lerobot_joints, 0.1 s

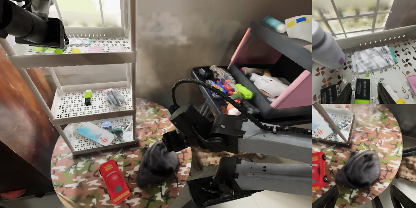R joints 47 50 25 -34 18 28, 185 -186 251, 54 14 -83, 24 -97 -1, 80. L joints -26 86 97 -50 -12 -9, 391 159 526, 78 -15 -61, -19 -98 0, 40. Camera -89 -7 745, 66 -22 -72, -21 -97 10
{"right_j1.pos": 47.2, "right_j2.pos": 50.5, "right_j3.pos": 24.7, "right_j4.pos": -34.2, "right_j5.pos": 17.7, "right_j6.pos": 28.4, "right_grip.pos": 86, "left_j1.pos": -25.9, "left_j2.pos": 86.0, "left_j3.pos": 97.5, "left_j4.pos": -49.6, "left_j5.pos": -12.1, "left_j6.pos": -9.3, "left_grip.pos": 43}

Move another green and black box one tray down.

{"right_j1.pos": 47.2, "right_j2.pos": 50.5, "right_j3.pos": 24.7, "right_j4.pos": -34.2, "right_j5.pos": 17.7, "right_j6.pos": 28.4, "right_grip.pos": 86, "left_j1.pos": -25.3, "left_j2.pos": 85.0, "left_j3.pos": 95.3, "left_j4.pos": -47.9, "left_j5.pos": -11.0, "left_j6.pos": -9.6, "left_grip.pos": 45}
